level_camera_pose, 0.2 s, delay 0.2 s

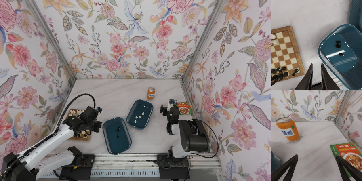R 267 793 490, 10 34 94, 100 -3 -9, 95. L -249 769 314, 17 92 34, 95 -6 -31, 22. Camera 882, 1 77 63, 100 -1 0
R567698372510534594600497491095 L438692329517592534595494469022

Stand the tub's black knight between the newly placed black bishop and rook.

R567698373510534594600497491095 L456690331523591536590494457023
